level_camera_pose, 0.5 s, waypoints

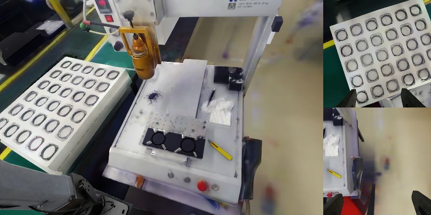R 332 202 113, 15 88 45, 95 0 -31, 92. L -445 183 295, -34 88 32, 69 0 72, 60. Camera 522, -12 80 58, 99 15 0
R583551278515588545595500469092 L389546324466588532569500572060

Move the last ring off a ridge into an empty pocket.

R583550278515588545595500469092 L390546321465588533570501571061
